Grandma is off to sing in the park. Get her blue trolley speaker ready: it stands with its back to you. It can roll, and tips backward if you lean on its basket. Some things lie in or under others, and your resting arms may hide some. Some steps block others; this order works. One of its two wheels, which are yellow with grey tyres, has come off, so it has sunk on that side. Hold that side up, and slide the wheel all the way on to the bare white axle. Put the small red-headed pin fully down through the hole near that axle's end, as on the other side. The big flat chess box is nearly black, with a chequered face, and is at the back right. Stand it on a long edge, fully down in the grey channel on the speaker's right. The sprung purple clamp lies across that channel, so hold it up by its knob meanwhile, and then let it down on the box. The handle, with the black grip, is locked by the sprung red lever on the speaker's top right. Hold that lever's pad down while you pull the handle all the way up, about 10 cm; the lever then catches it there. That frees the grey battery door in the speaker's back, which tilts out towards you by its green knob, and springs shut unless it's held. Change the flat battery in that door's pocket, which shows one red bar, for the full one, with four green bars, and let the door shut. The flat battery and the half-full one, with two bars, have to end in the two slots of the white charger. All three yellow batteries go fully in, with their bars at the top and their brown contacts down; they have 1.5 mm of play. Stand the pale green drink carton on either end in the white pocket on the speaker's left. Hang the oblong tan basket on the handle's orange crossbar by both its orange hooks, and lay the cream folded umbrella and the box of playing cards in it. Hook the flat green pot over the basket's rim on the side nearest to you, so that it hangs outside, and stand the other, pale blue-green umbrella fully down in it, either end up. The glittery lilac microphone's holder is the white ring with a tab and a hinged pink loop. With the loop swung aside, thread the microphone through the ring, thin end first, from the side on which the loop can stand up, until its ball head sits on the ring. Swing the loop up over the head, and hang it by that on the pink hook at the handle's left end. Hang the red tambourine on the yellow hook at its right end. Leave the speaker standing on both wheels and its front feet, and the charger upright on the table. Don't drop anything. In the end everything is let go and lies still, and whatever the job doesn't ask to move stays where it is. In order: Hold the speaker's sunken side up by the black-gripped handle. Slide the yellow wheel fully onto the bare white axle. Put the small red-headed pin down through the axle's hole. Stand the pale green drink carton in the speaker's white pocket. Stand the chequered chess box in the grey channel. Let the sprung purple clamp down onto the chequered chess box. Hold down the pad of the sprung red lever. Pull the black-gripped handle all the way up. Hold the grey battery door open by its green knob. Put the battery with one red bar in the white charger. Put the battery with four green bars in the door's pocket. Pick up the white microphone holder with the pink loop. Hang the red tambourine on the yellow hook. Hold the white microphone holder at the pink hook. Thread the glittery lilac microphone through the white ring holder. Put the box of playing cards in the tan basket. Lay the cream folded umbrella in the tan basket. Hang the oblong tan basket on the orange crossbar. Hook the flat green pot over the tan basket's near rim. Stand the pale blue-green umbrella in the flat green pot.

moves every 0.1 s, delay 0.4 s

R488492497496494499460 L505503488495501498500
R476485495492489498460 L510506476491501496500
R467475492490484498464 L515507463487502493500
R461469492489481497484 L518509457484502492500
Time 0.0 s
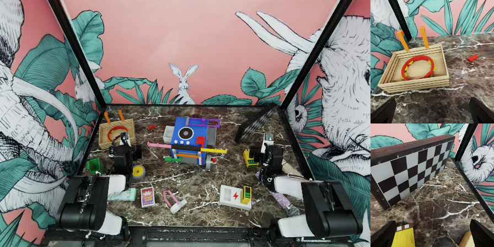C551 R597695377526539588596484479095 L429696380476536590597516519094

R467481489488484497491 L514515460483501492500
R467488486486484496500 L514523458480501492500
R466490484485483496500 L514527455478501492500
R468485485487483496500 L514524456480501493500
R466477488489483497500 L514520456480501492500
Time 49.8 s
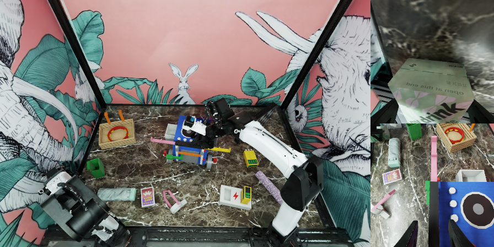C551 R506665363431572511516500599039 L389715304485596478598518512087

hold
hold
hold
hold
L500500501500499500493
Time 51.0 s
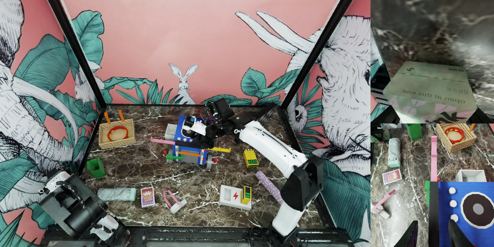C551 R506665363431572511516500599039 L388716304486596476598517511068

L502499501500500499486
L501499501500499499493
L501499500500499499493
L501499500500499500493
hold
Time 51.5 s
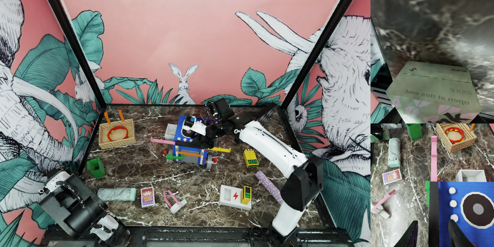C551 R506665363431572511516500599039 L388716304486596476598517511063

hold
hold
L500486499
L500473499
L503461505504502499490
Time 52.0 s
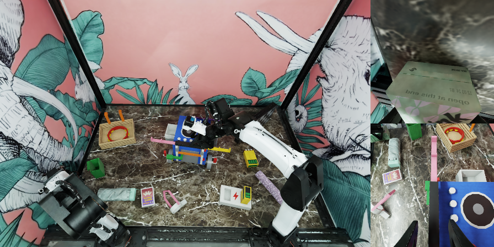C551 R506665363431572511516500599039 L388716304486596476598517512063

L504454511508504500490
L513458519514508498490
L522465524518511495490
L529471527521515492490
L532473531523517491490
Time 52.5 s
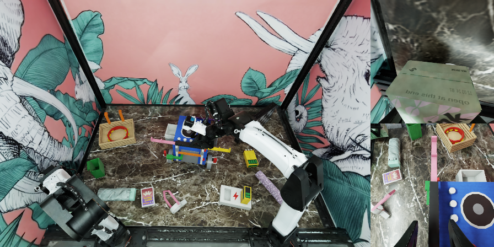C551 R506665363431572511516500599039 L389708305488597479598515513063

L532474534524518491490
L533475536525519491490
L533477538526519491490
L533478539527518491490
L531479542528518491490
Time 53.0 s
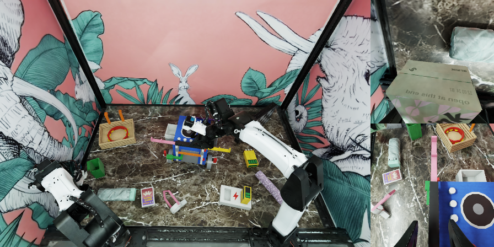C551 R506665363431572511516500599039 L400696313497600503600503502063

L530481544529518491490
L530483545529518491490
L530485546530518491490
L531488545531517491490
L532490544532517491490
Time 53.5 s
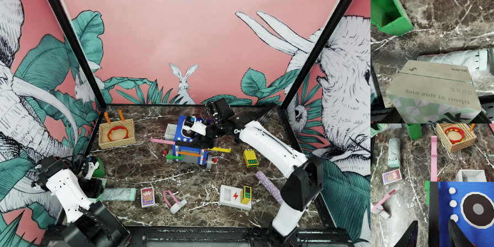C551 R506665363431572511516500599039 L411691323512596524598491485063

L534490542533517490490
L535489542534518490490
L535489541534518490490
L536489541535518490490
L535490543536517489490
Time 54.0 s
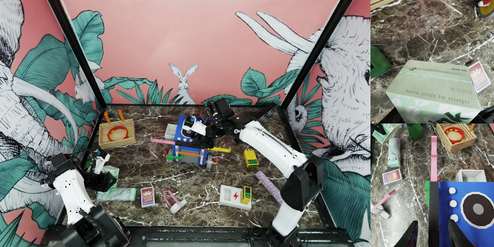C551 R506665363431572511516500599039 L425691335534583544592482464063

L533490545537516489490
L530490548537515488490
L528490551537515487490
L523487545535513489490
L519481538533512492490
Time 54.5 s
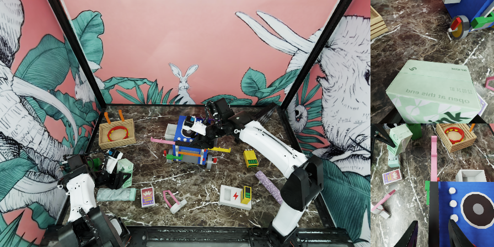C551 R506665363431572511516500599039 L437695343552566555582481445063

L517476532532511494490
L517476529531511494490
L520480524529512494490
L522483520528513494490
L517484515526511496490
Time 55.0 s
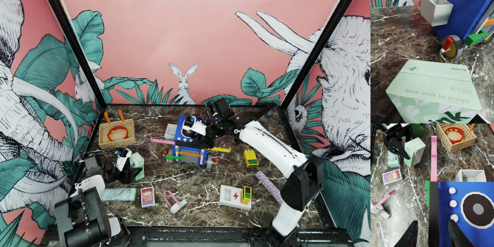C551 R506665363431572511516500599039 L446701356566544561573484433063

L511486510523508498490
L506482507521507500490
L505484505519506501490
L506487503517507501490
L506491500515506501490
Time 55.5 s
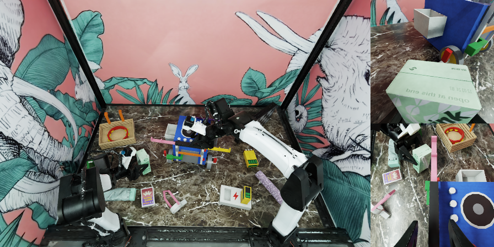C551 R506665363431572511516500599039 L451705360572532562568486428063

L507490499514506501490
L506491498513506501490
L506494499511505501490
L506496498510505501490
L505499498509505501490
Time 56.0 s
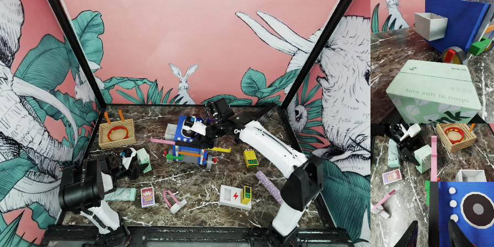C551 R506665363431572511516500599039 L451706362572528563567491427063

L505499497508504501490
L505498497507503501490
L504498496506503501490
L504498496505502501490
L504498496505502501490
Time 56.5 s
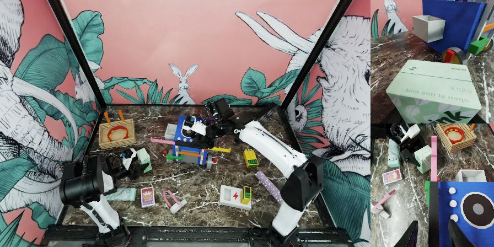C551 R506665363431572511516500599039 L451706363574524563565495425063

L504498496505502501490
L504497497504502501490
L503497497503502501490
L503497498502502500490
L502497499
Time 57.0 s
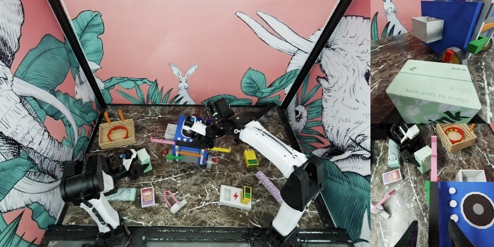C551 R506665363431572511516500599039 L452706362574523563565497424063

L502497499
L502497499
L501497499
L501497500
L500497501
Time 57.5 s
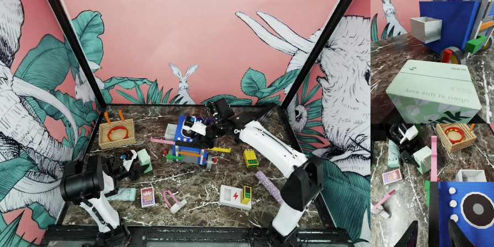C551 R506665363431572511516500599039 L452707362574523563565498424063

L499497501
L499497502
L499498502
R509498507499507499520 L499499501502500501530
R518496513497515498520 L500500500502500501530
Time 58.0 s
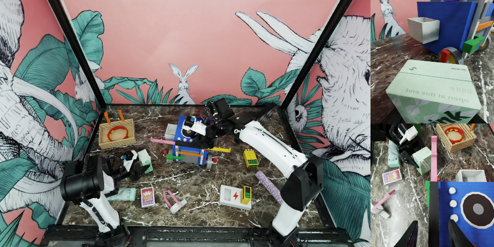C551 R506665363431572511516500599039 L453706361575523562564497423063

R527494519496522497511 L500501501501499501520
R533492521495526497500 L499503501
R535491520496528496500 L488500492498498501500
R536490518496528496500 L477496482498498501500
R536493518496528495500 L473493479497497501500
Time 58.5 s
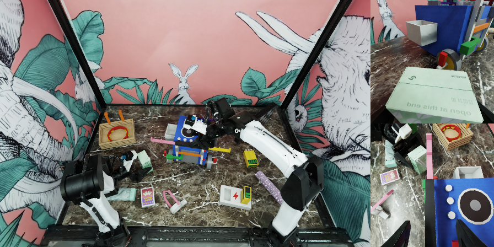C551 R509666366434573515525502597059 L453705361577521561562499422091

R537496518495529495500 L477494479496498500500
R537498519495529494500 L484498479494501499500
R537498520496529494500 L485500478492501498500
R537498521497529494500 L495498481487495498500
R536499523498529494500 L507497482482489499500
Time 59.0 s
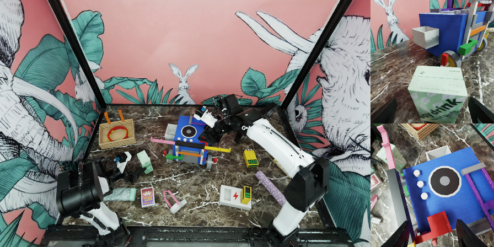C551 R521666374446578530555506584059 L446700357575519563564505423091

R537501523498529493500 L512498486480483500500
R537504524497530493500 L508502495476478500500
R537506524498530493500 L501508504475473500500
R538507524498530493500 L496510508474470500500
R539505523500530493500 L494512508475467501500
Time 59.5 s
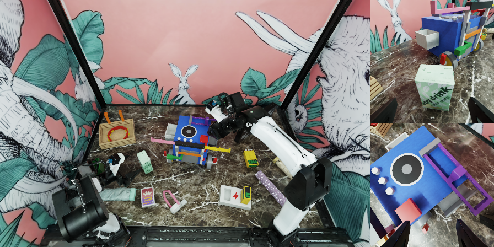C551 R534667381464584541579504561059 L445694351572524566567503426091

R540502523501530494500 L491513507475466503500
R540501522503531494500 L490515504476464504500
R540500522504531495500 L487515503476463505500
R540500522506531495500 L485509504479461506500
R541499522507531495500 L483503505482460507500
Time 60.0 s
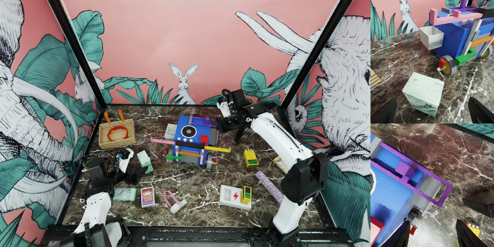C551 R546671389485587547595499531059 L452690352556538574581494442091

R541498523508530495500 L481500504485459507500
R540497524510530496500 L478499503487457507500
R540497525511530496500 L476497503489457507500
R539497524511531497500 L476497503490456507500
R539497525511531497500 L475494502491457508500
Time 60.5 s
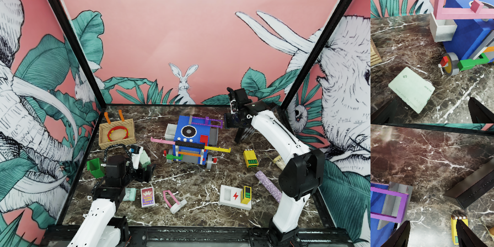C551 R560673395507586550600493498059 L458690352533556576594488467091

R538497524512531497500 L476492501492458509500
R539498523512531497500 L476489499493459510500
R538499521511531497500 L477489497494460511500
R529496516509523497500 L475492495497468510500
R527497512508521497500 L474493494498471510500
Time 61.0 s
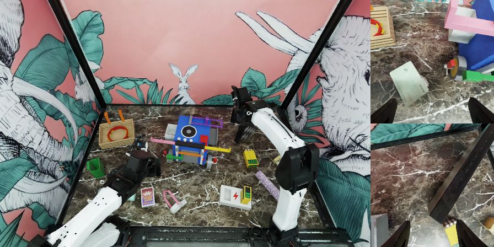C551 R573676402527582551593491464059 L461688353505568573599490502091

R525498509507519497500 L475493493498473510500
R525499510506519497500 L481490495499476509500
R522500507505516497500 L481491496500480509500
R520500504503514496500 L478493495501485510500
R517499502503513496500 L478494496501489510500
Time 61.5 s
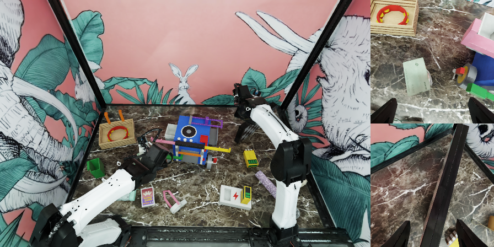C551 R581677409541577549580496440059 L462686353482574565594494533091

R517498504503512496500 L481494498502493510500
R517499503503512496500 L483493499502494510500
R518500503503511496500 L484493501503495510500
R517499502503511496500 L486493501503495509500
R515498502502509496500 L489494501502497508500
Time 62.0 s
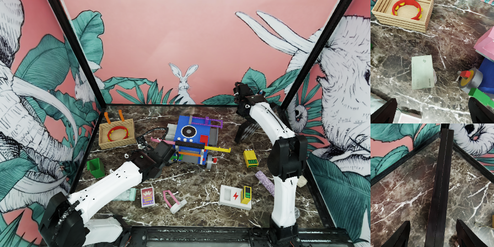C551 R586679412548575546571498429059 L461685352474576560589495545091

R512497501502507496500 L492495501502498506500
R510497499501505496500 L495496501502499503500
R510497498500505496500 L497498501
R509497498500504496500
R509497499500504496500
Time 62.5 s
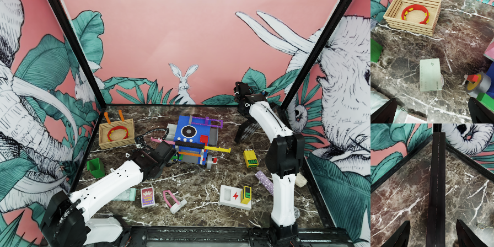C551 R589680413551574543565500424059 L458684352466573560588501548091

R508498499500503497500
R505499499500502498500
R503499499
hold
hold
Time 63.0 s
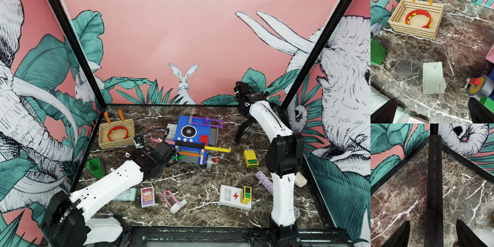C551 R590679413554573542562499422059 L457683352465571560587502549091

hold
hold
L501502499
L500502499
L500502499
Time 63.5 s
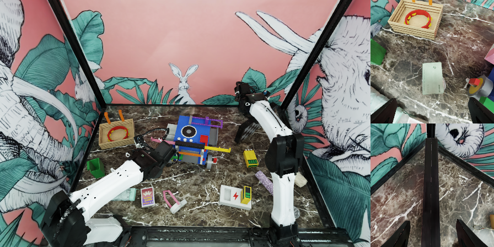C551 R591679413555572541561498421059 L457683353465571561587501549091

L500502499
L501502499
L501502499
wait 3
L496512506499498500493
L493521512500496500493
L494522512499496501486
L495521514500498501486
L496517516501499500486
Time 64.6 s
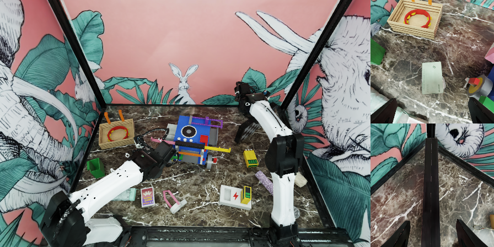C551 R591679413555572541561498421059 L457684353465572561587501549087

L495516516501499500488
L497514514500500500493
L499512512
L498510510
L498510510
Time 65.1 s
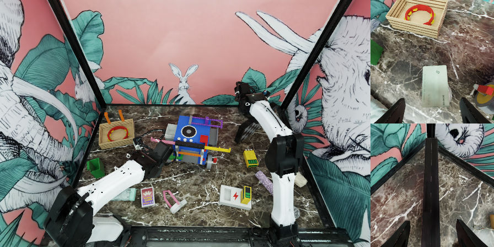C551 R591679413555572541561498421059 L453692357462572559585502552064

L498510509
L498511509
L497511508
L498509507
L499506505
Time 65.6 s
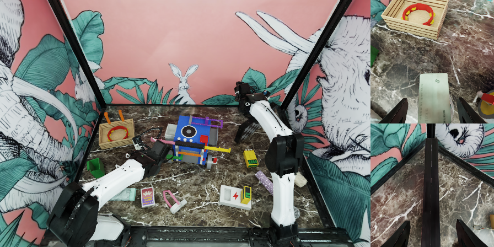C551 R591679413555572541561498421059 L452694360463572559586501552063

L500504504
L499504503
L499505503
L499505502
L499504501
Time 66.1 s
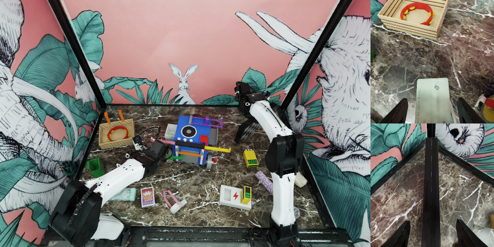C551 R591679413555573541561498421059 L452696361464571560586501551063

L500502501
hold
hold
hold
hold
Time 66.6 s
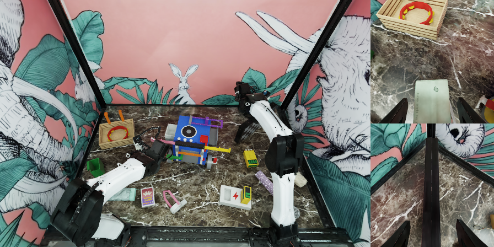C551 R591679413555572541561498421059 L452697362463572559586502552063

hold
L500499500501499500493
L500499500501499500493
L500499500501499500486
L500499500500500500486
L500499500500500500486
L500499500500500500486
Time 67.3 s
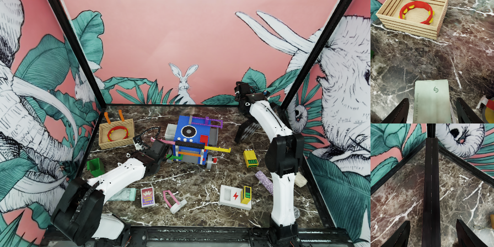C551 R591679413555572541561498421059 L452697362463572559586502552054

L500499500500500500486
L500499500500500500486
L500499500500500500486
L500499500500500500493
L500499500500500500493
